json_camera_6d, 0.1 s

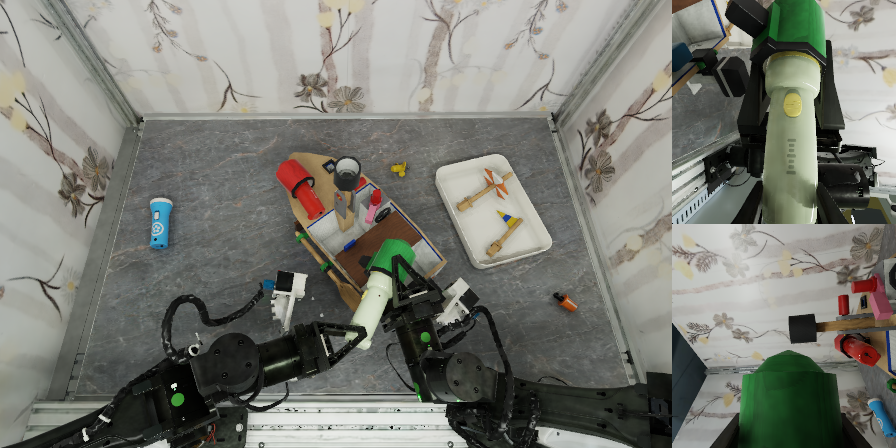R 89 71 639, -27 -90 34, -17 39 91, 56. L 26 163 585, 93 -21 31, 21 -39 -90, 36. Camera 858, 0 -45 -89
{"right": {"position": [0.089, 0.071, 0.639], "rotation": [0.947, -0.192, 0.258, -0.168, 0.389, 0.906], "gripper": 0.056}, "left": {"position": [0.026, 0.163, 0.585], "rotation": [-0.305, -0.899, 0.314, 0.211, -0.385, -0.898], "gripper": 0.036}}

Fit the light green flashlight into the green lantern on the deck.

{"right": {"position": [0.087, 0.071, 0.638], "rotation": [0.947, -0.200, 0.251, -0.159, 0.387, 0.908], "gripper": 0.016}, "left": {"position": [0.023, 0.158, 0.590], "rotation": [-0.270, -0.913, 0.307, 0.200, -0.365, -0.909], "gripper": 0.000}}
